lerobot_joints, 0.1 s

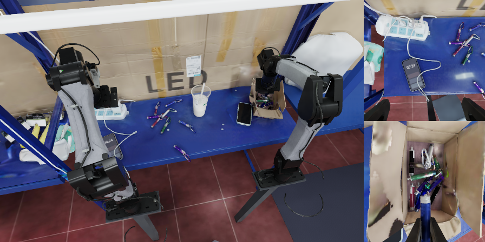R joints -3 97 80 -56 19 16, 368 -382 135, 24 -33 -91, -41 -89 21, 12. L joints 12 76 99 -85 8 11, 273 346 310, 49 -2 -87, -2 -100 1, 92. Camera -248 159 815, 61 -12 -79, -19 -98 -1
{"right_j1.pos": -3.4, "right_j2.pos": 97.0, "right_j3.pos": 80.2, "right_j4.pos": -56.2, "right_j5.pos": 18.9, "right_j6.pos": 16.4, "right_grip.pos": 13, "left_j1.pos": 11.6, "left_j2.pos": 75.9, "left_j3.pos": 99.3, "left_j4.pos": -84.6, "left_j5.pos": 7.6, "left_j6.pos": 11.1, "left_grip.pos": 100}

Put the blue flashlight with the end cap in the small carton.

{"right_j1.pos": -5.5, "right_j2.pos": 98.1, "right_j3.pos": 83.1, "right_j4.pos": -54.2, "right_j5.pos": 25.0, "right_j6.pos": 13.0, "right_grip.pos": 0, "left_j1.pos": 11.6, "left_j2.pos": 75.9, "left_j3.pos": 99.3, "left_j4.pos": -84.6, "left_j5.pos": 7.6, "left_j6.pos": 11.1, "left_grip.pos": 100}
